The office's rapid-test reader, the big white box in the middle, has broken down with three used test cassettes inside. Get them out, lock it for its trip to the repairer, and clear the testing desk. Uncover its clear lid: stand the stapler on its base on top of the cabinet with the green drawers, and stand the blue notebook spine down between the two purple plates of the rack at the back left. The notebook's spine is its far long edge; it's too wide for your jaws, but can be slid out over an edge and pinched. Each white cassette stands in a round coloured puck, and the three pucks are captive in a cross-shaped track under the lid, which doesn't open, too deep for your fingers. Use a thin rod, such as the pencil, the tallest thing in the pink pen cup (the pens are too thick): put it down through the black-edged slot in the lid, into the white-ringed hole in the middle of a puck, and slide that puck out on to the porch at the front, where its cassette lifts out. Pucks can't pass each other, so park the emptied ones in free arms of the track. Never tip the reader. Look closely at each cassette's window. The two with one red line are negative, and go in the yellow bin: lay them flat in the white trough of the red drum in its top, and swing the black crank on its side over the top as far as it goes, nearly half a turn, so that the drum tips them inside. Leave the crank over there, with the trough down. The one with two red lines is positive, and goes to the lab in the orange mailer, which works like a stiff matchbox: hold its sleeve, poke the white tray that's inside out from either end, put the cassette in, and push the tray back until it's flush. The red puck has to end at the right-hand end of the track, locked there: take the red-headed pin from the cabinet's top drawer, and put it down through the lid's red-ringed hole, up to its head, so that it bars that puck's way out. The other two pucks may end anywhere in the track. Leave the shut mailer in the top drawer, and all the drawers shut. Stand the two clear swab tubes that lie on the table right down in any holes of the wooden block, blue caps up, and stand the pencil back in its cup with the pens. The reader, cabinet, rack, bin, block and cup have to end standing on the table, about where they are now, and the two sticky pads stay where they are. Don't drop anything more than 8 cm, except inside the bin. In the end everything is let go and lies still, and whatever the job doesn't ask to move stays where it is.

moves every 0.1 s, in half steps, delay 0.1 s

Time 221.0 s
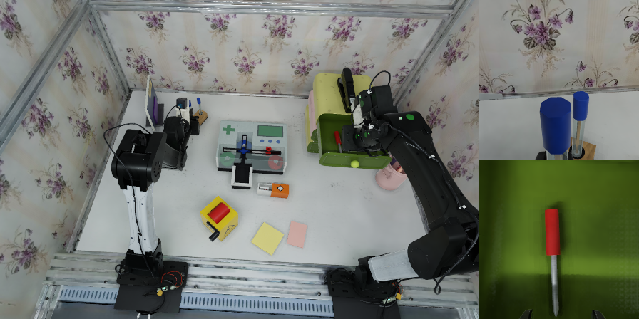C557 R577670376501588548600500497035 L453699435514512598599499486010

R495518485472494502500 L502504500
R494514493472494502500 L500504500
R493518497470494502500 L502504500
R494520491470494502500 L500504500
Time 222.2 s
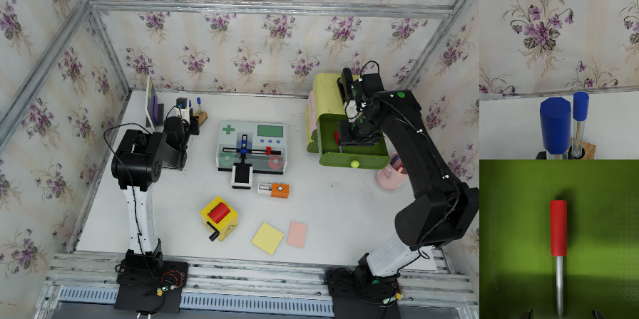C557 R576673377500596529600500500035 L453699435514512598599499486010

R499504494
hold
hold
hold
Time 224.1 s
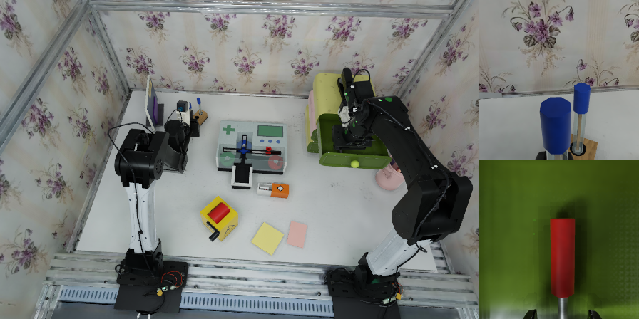C557 R575683380499596527600501501031 L452701435514509599599499486010

R500510500 L502530498492500502491
R500506502 L502530498490500502491
L502528498490500502491
L502528498490500502491
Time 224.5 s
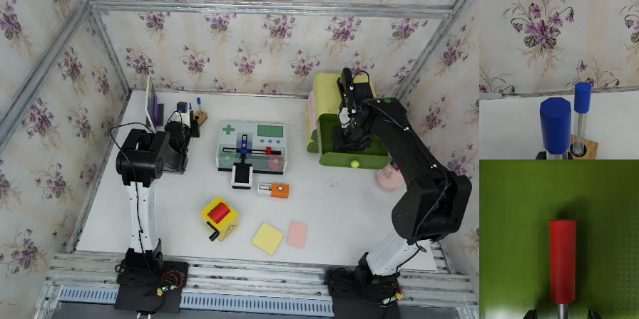C557 R575684381499596527600501501031 L452702435514508599599499487010

L502526498490500502491
L502526498490500502491
L502520498492500502491
L502508500
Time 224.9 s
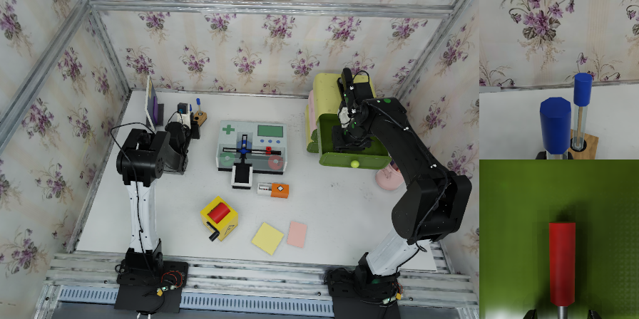C557 R575684381499596527600501501031 L452705435514511598599499486010

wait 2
L503500505
L502502512
L502502512
L501504516
L504506518
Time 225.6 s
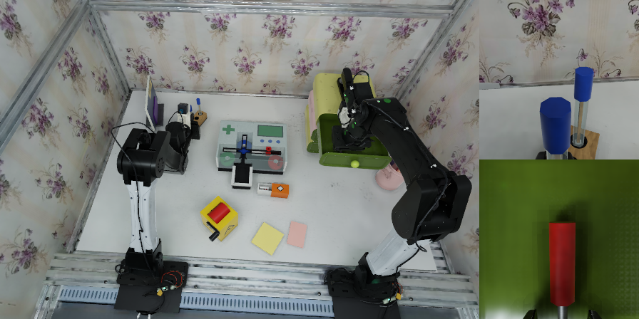C557 R575684381499596527600501501031 L452706435513512598599499487010

L503504516
L502504512
L502504508
L501504506
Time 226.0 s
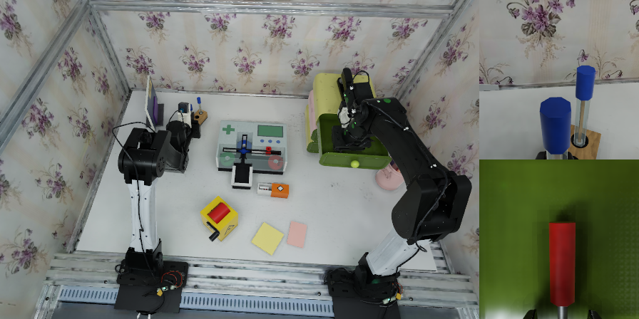C557 R575684381499596527600501501031 L453706437513512598599499487010

L501502506
L501502506
L501502506
hold
hold
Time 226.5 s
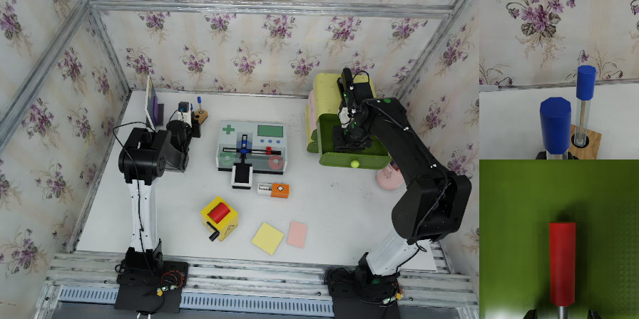C557 R575684381499596527600501501031 L453706437513511598599499487010

hold
hold
R500500498500500500469 L500502500500500500527
R500500498500500500469 L500502500500500500527
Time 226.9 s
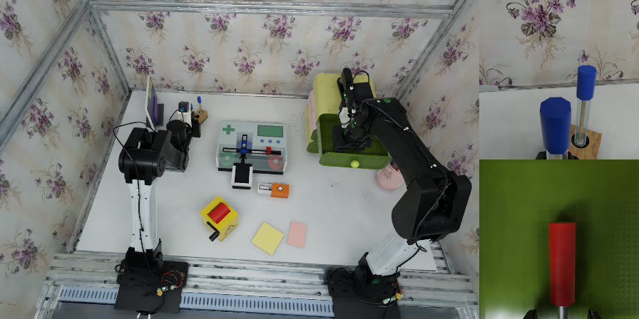C557 R575684381499596527600501501021 L453706438513512598599499487013

R500500498500500500489 L500500500500500500521
L500484500
L500474502508500500500
L500474502508500500500
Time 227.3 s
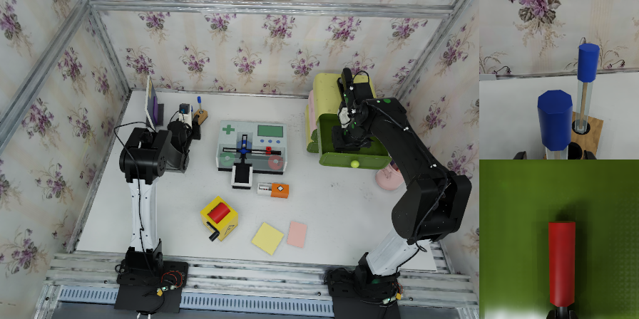C557 R575684381499596527600501501005 L453710437513516598599499487036

R496470493502498500496 L496470480508500498500
R493440487504496501496 L494464460508500498500
R480406484515490505496 L494456430506502499500
R469378488531482510496 L496436417508502498500
R457376488542476516496 L521410422506512499500
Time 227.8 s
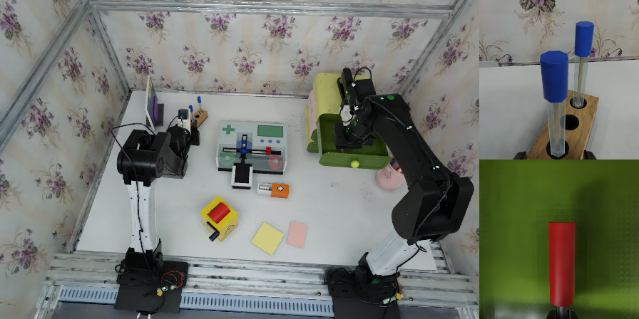C557 R575679380498596528600501503005 L452711429513519597599499487036

R447382490548472517496 L546398434500522498500
R442396495551470518496 L572398441487534498500
R437414502551468518496 L591416437475544499500
R430428508551468520496 L598440431462548502500
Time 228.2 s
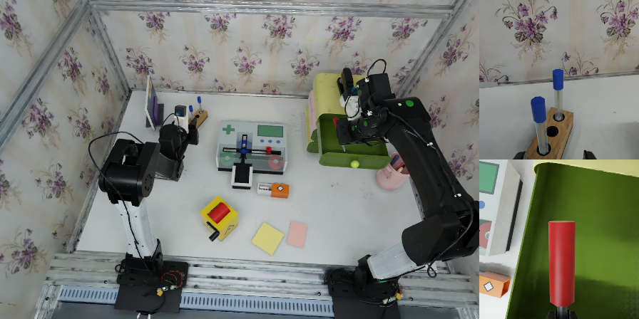C557 R569665376486588545599507516005 L456693420521516596598499479036

R425430511553468522496 L598460429454550503500
R419434512557468521496 L598460429452550506500
R413432514562468522496 L597458423452550506500
R409438514564470524496 L596458417452550506500
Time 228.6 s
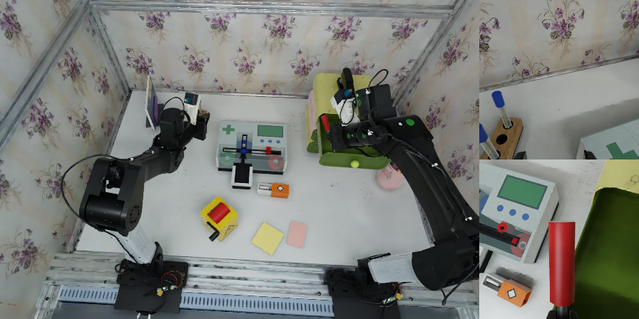C557 R559662375472577557594511532005 L471679413541529586591495458036

R405438515564470526496 L593456414452550504500
R406438517564472526496 L590454410452550504500
R406434517567472527496 L589452406452550504500
R407436515569472529496 L588446403454550503500
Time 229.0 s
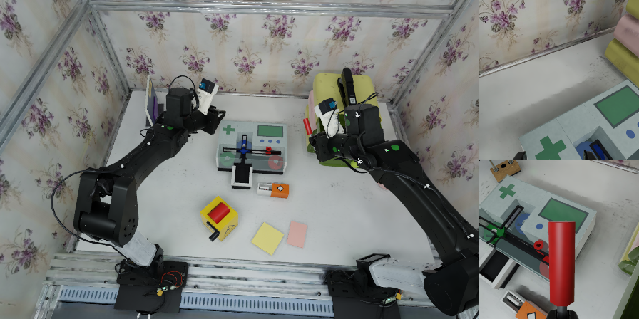C557 R546663373457562565587511548005 L485668405559543569579487440036

R409436512569472531496 L586448401454550503500
R419432512567474529496 L585456403450550506500
R425426511563476528496 L583470404446550507500
R441420510556482525496 L580472402444550507500
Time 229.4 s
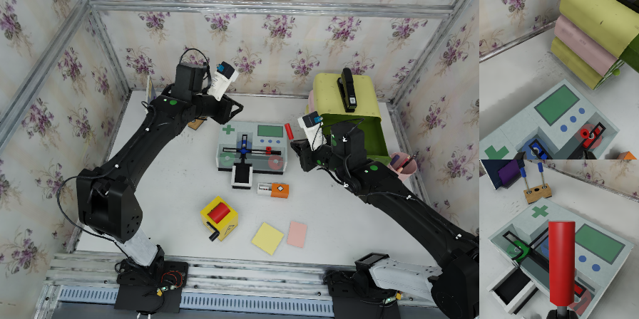C557 R534667373443545569579507561005 L499652395572551547564479426036

R451424508549486523496 L577468399446550507500
R467432509538490519496 L566470401450544506500
R479442508527494515496 L556474405453540508500
R485446507521496512496 L538490415456532507500
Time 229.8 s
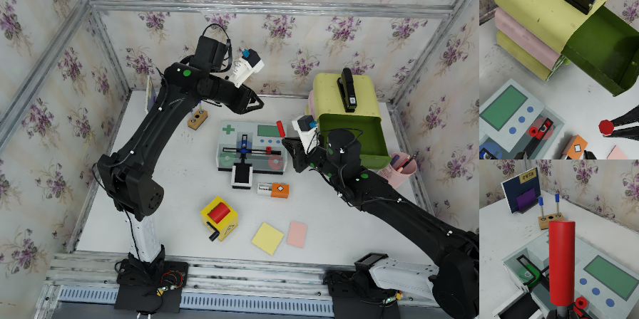C557 R528664373436530571575502567005 L513642387578558522547467418036

R489452504518498511496 L526498427462526506500
R491458504516498509496 L508516439467518507500
R490462502514498507496 L501516453475514505500
R492468502511498506496 L499516464480510504500
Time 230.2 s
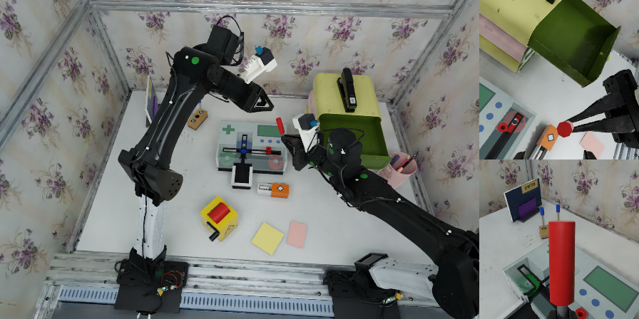C557 R527661374435525572574501567005 L517639381579561508540459418036

R494476501507498505496 L500510471486508501500
R496482501505498503496 L503508477488508500500
R498488500 L504506481489506498500
R500490500 L505506485491506498500
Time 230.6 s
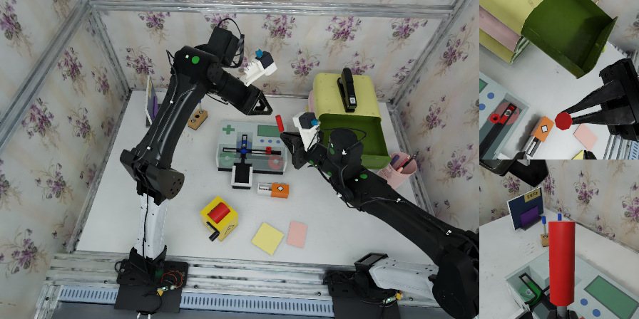C557 R526659374434522572574500568005 L517640378578563504539456419036

R500492502 L504504489494504499500
R500494502 L502500491
R500492502 L501498496
R502494502
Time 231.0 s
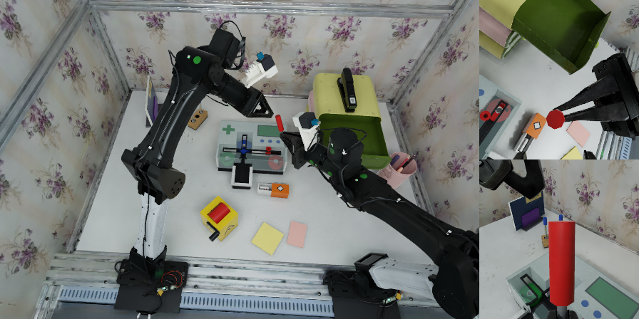C557 R526658374433521571573500568005 L517641376578563500537453420036

hold
hold
hold
hold
hold
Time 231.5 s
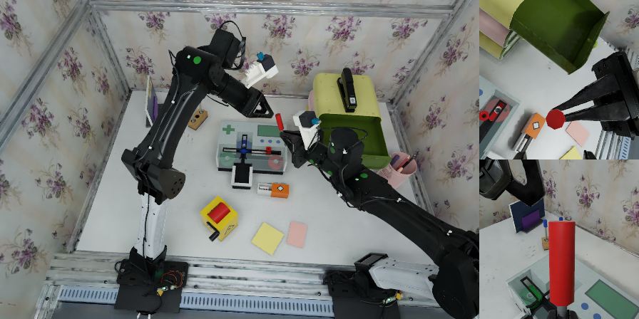C557 R526657374433520572573500568005 L517641376578562499537453420036

hold
hold
hold
hold
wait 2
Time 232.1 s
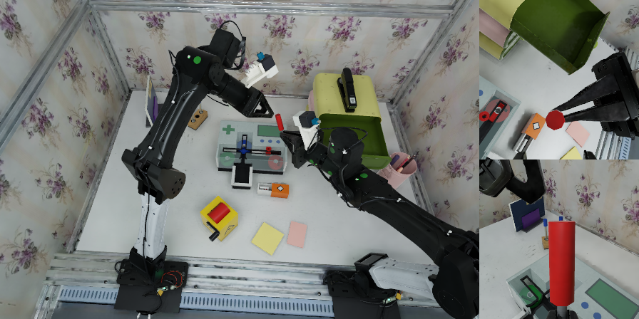C557 R526658374433521571573500568005 L517641376578562500537453420036

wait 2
L515512501
L525522503
L533528502
L522504498505498497500
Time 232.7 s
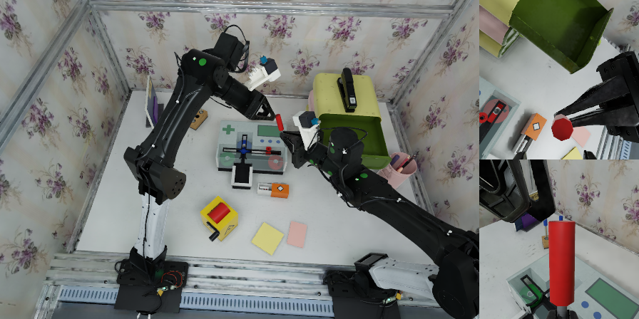C557 R526658374433521571573500568005 L520645377577563497537452420036

L516488499509496496500
L510480498511494496500
L509476496509494496500
L509480492507496496500
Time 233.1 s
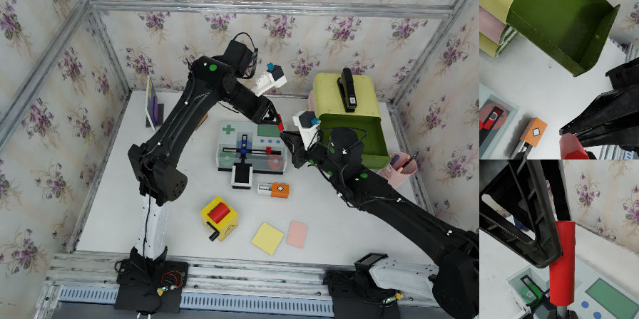C557 R526658374433521571573500568005 L523650378577564496536451420036

L509482494507496496500
L507486494505496497500
L507486494505496497500
L503480493507496496500
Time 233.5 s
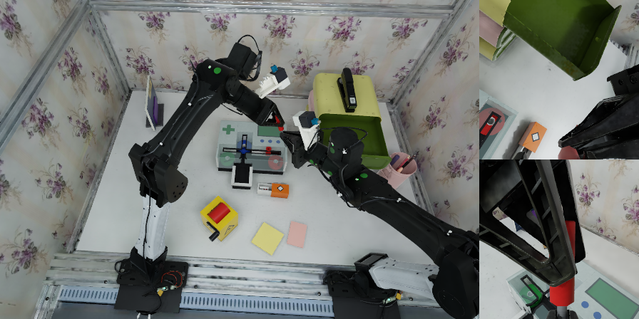C557 R526658374433521571573500568005 L526651378577563496536452420036

L498478492507494496500
L494474491508494498500
L494468491507496496500
L494466493507496496500
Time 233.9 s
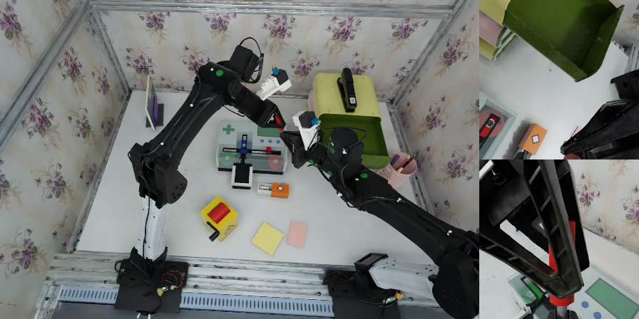C557 R526658374433521571573500568005 L527653378577563497536452420036

L494468493507496496500
L494470493507496496500
L496478493
L497494496
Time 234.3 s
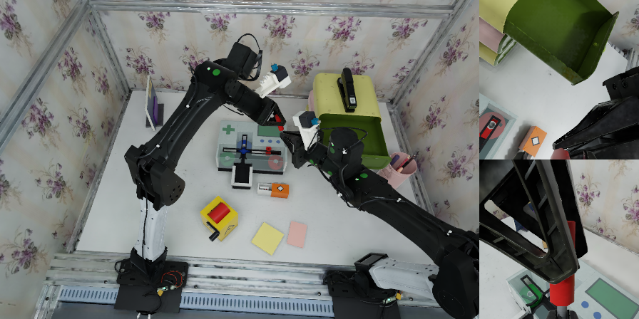C557 R526658374433521571573500568005 L526648377579562500537454419036

L500512502
L501518506495500503500
L503516504
L503512504
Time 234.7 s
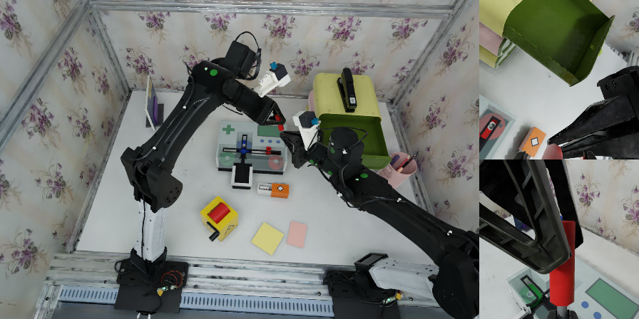C557 R526658374433521571573500568005 L526647376579561501537455419036

L503512504
L503512504
L503510504
L500506502
hold
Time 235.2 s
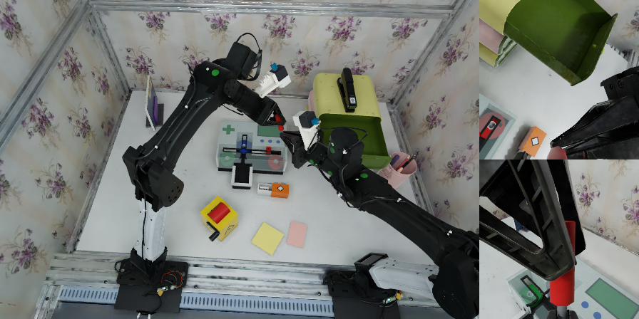C557 R526658374433521571573500568005 L526648377578562500537454420036

L500496498
L500496498
hold
hold
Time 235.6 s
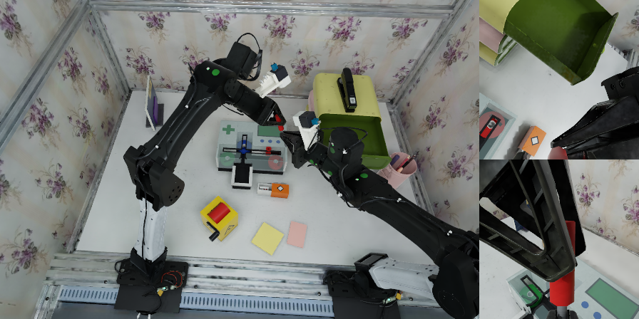C557 R526658374433521571573500568005 L526648377578562500537454420036

hold
L500498500500500500464
L500498498500500500464
L500498500500500500485
L500500500500500500487
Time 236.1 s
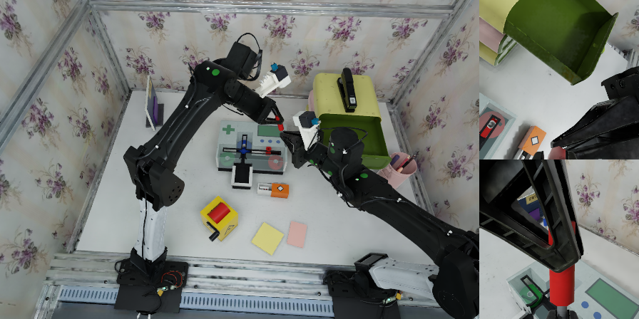C557 R526658374433521571573500568005 L526648377578562500537454420014

L500498500500500500487
L500500500500500500487
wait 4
R498500500500500500540
R498500500500500500540
R500500500500502500538
R500500502500502500512
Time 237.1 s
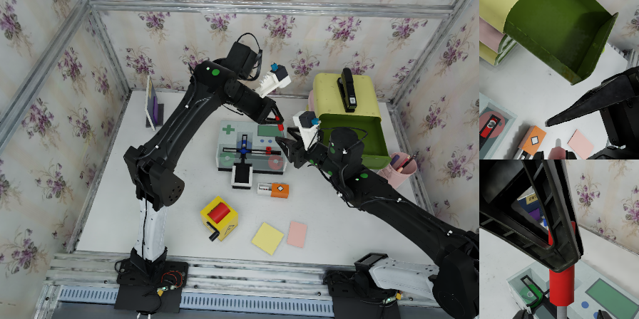C557 R526657374433521571573500568046 L526648377578562500537454420014

R502500502500502500506
hold
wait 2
R521496482
R543490461
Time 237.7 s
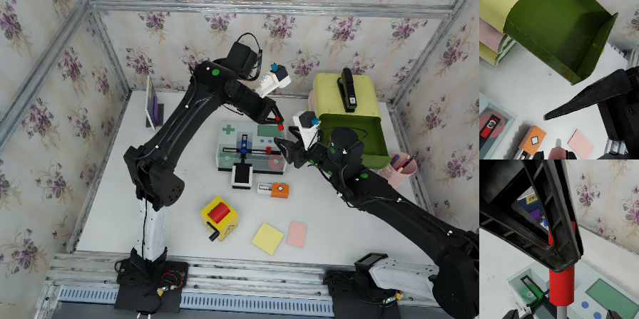C557 R526657374433521571573500568054 L526648377578562500537454420014

R554504436492498491500
R558528425484496481500
R533568432469488468500 L499518515508490511490
R515604442459484457500 L498538529516480519490
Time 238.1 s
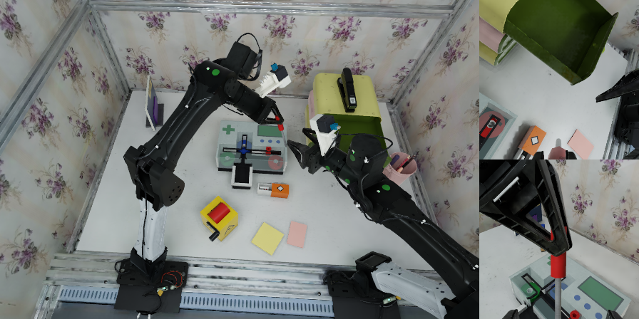C557 R534651365434519573574497567054 L526649377578563500538454420014

R502622451452482453500 L497558544524472530490
R501612453454484452500 L493556548531468532490
R501602453456484454500 L489536555539464533490
R501598453456482454500 L486526562541462532490
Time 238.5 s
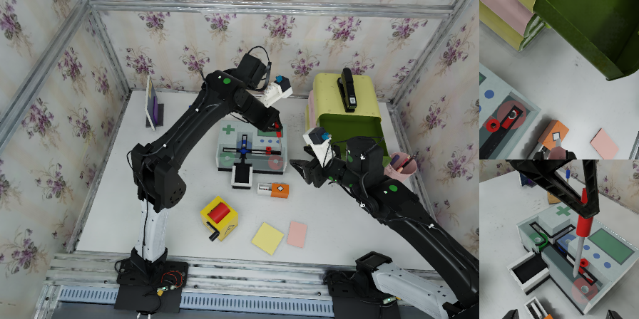C557 R536664358436545563569496572054 L527662381567574510551464422014

R505596454458484451500 L482524565543460532490
R509596453458486451500 L482530565543460532490
R510594451460486451500 L482534553533468524490
R514592450460486451500 L484524542527474515490
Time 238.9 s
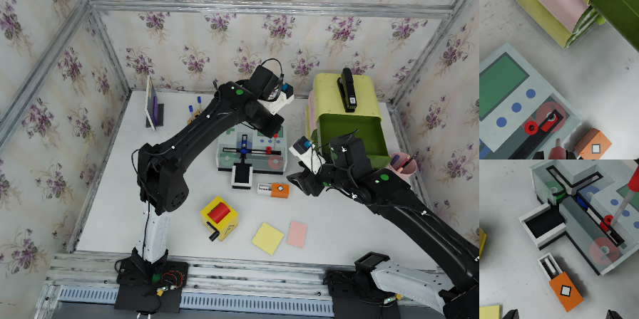C557 R535676353443568547562497579054 L526671387550581530566486426014

R515588452460486451500 L485514536524480507490
R517586452461486451500 L490510531521484504490
R517576454465488456500 L494490522518490500490
R518570456467490460500 L497472515518492498490
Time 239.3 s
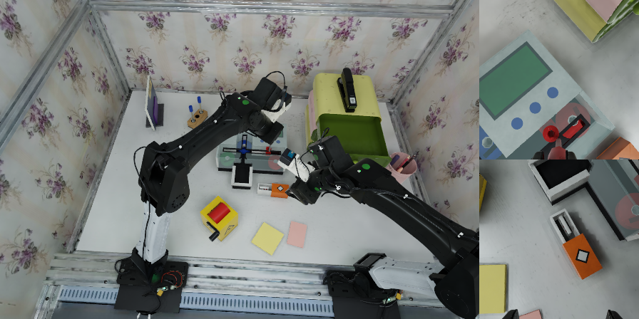C557 R535687347457585531556498583054 L525680390542583536572494431014

R519554463473492467500 L495464517518492496490
R516542470478494472500 L495464517518492496490
R516526476484496481500 L496464519518494496490
R513518481489496486500 L496464519518494496490
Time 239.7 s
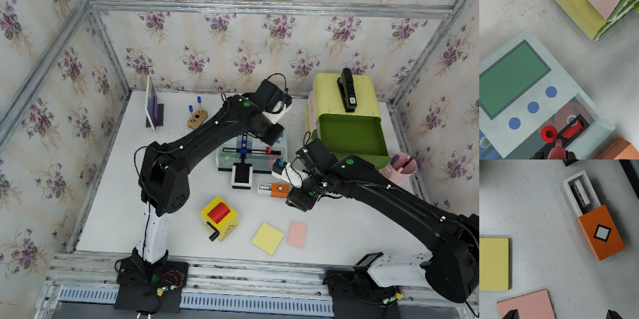C557 R536694343468593520552500585054 L525681390541583537572495431014

R511512485490498490500 L496464519516494497490
R507510486492498491500 L495470517514496497490
R507510486493498493500 L498484509506498499490
R507512486493498493500 L497500496
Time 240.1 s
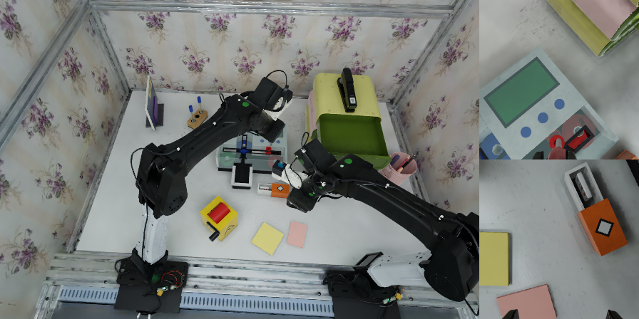C557 R537695343470594518552500585054 L526676393542579545574499432014

R506510489493498493500 L498510490494502501490
R505508493493498495500 L498512490494502501490
R501504496 L498510490494502501490
L498512490495502503490
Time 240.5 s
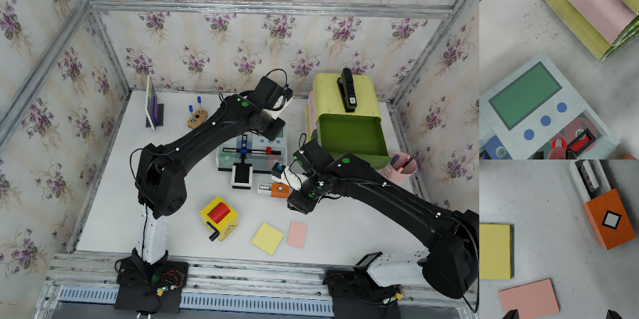C557 R537696341473595515551501586054 L526675393542578546574500433014

L496510493495502503490
L498508492
L499506496
L502504498
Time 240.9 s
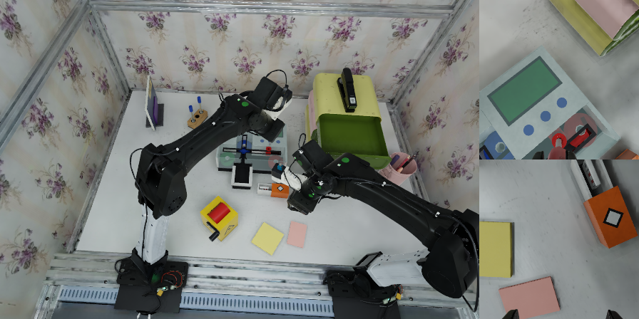C557 R538696341473595514551501586054 L525676392541580545574500433014

hold
hold
hold
L496510501
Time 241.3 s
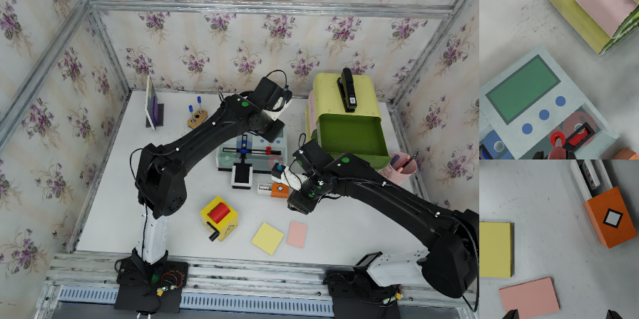C557 R537696341473595515551501586054 L525676392541580544574499432014

L490516502
L490528502
L493524506
L496532509
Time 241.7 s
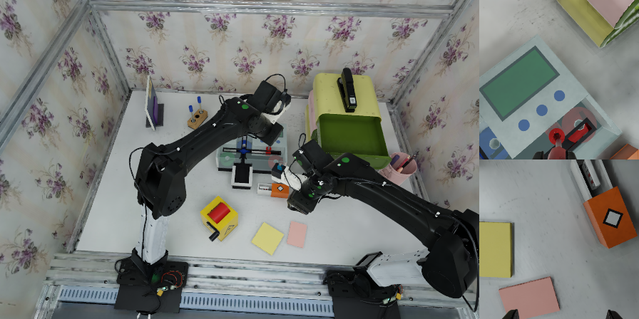C557 R537696341473595515551501586054 L524679391541581543573498432014

L498550509
L498562509
L497558505
L499546504
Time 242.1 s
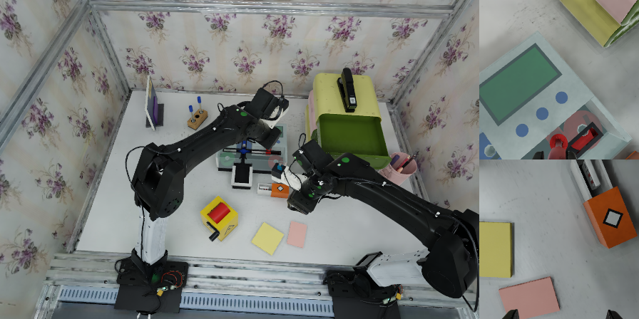C557 R537696341473595515551501586054 L524685392542579544574499432014

L497534505
L496532503
L496532503
L496534503
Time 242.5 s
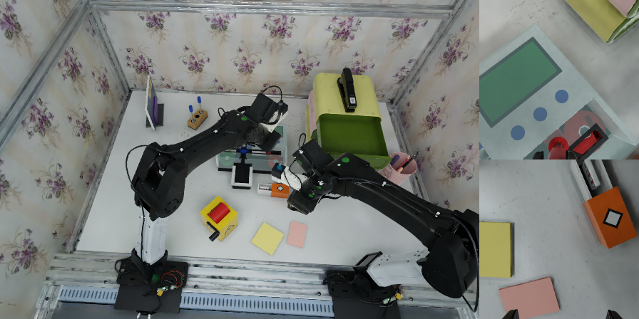C557 R537696341473595515551501586054 L524689392542579544574499432014

L496532503
L496534503
L496534503
L496530503
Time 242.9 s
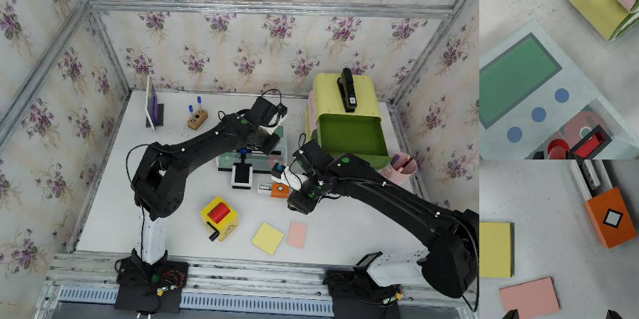C557 R537696341473595515551501586054 L524691392542579545574499432014

L496524503
L496522503
L496522503
L496522503
L496522503
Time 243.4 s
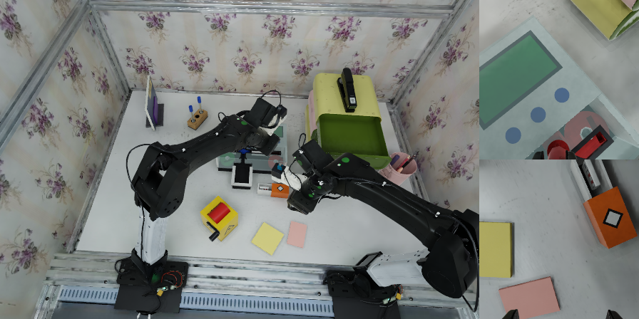C557 R537696341473595515551501586054 L524692392542579545574499432014

L496520503
L496518503
L496516503
L498514502
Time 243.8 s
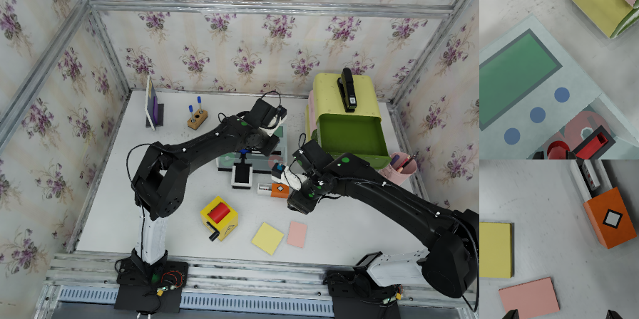C557 R537696341473595515551501586054 L524693392542579544573499432014

L496508503
hold
hold
hold
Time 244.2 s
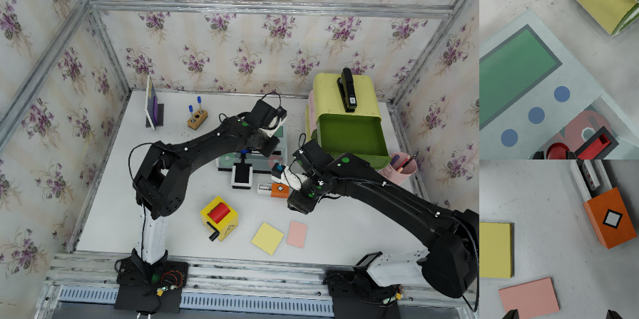C557 R537696341473595515551501586054 L524695392542580544573499432014

L498500500500498500527
L498500500500498500527
L498500500500498500522
hold
L504496499
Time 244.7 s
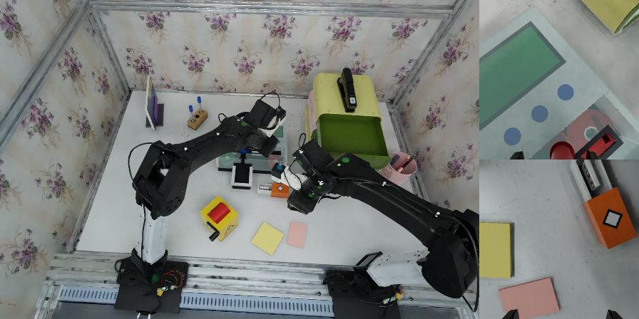C557 R537696341473595515551501586054 L523695392542580544574499432040

L504496499
R499510515499492496500 L493476487
R495520527498484492500 L483456475
R489536545495472485500 L465430460
R487548556494462481500 L451402449
R486552560494456479500 L425396450511498492500
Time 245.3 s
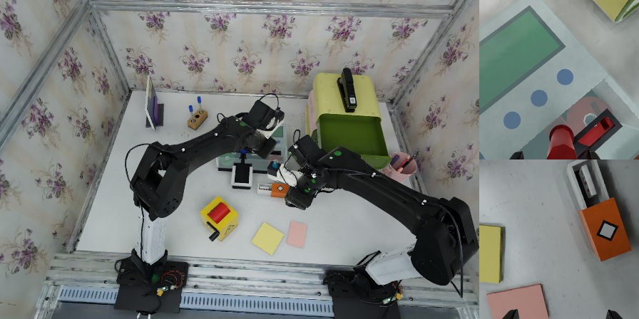C557 R536699346476597511544500590054 L521694389540582542574499432040

R490552559493452477500 L403412456514496489500
R492550553493452477500 L378446463516496487500
R499548547493454477500 L376462474519498484500
R509554527494466479500 L382464479523500481500
